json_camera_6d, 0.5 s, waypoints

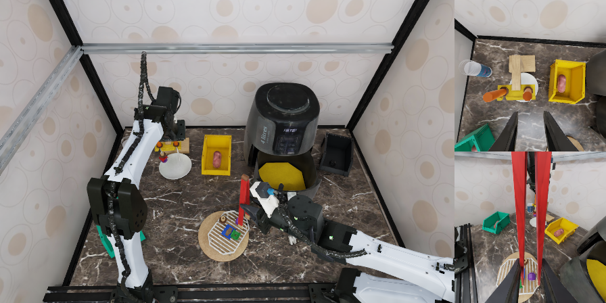R 58 146 710, -77 -27 58, 60 -63 50, 31. L -190 -58 877, -4 13 99, 100 -6 5, 39. Camera 884, 1 -63 -78
{"right": {"position": [0.058, 0.146, 0.710], "rotation": [-0.231, -0.734, -0.639, 0.596, -0.626, 0.503], "gripper": 0.031}, "left": {"position": [-0.190, -0.058, 0.877], "rotation": [-0.061, -0.990, 0.128, 0.997, -0.055, 0.051], "gripper": 0.039}}

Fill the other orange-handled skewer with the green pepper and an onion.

{"right": {"position": [0.058, 0.141, 0.708], "rotation": [-0.212, -0.730, -0.650, 0.601, -0.622, 0.502], "gripper": 0.030}, "left": {"position": [-0.193, -0.063, 0.881], "rotation": [-0.081, -0.990, 0.118, 0.995, -0.073, 0.071], "gripper": 0.040}}
